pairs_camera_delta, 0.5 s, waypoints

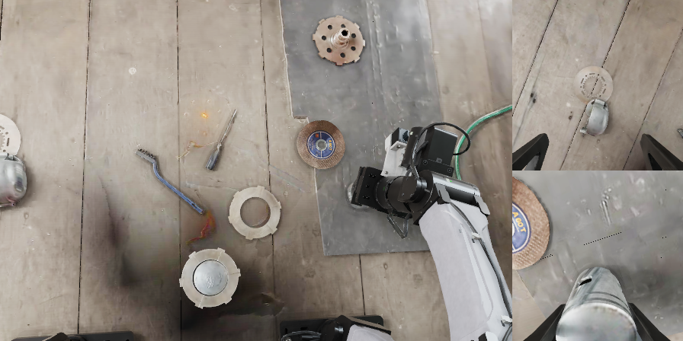R 220 40 762, -9 2 100, 96 28 8, 58. L -438 -51 539, -29 -20 94, 91 -37 20, 92. Camera 767, 15 -18 -97

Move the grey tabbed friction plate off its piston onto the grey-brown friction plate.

R: position x=+4 y=-2 z=-7 rotation rx=+0.7 ry=-0.1 rz=+0.6 grip=+33 | L: position x=+28 y=+10 z=+12 rotation rx=-2.7 ry=+5.3 rz=+4.1 grip=-59
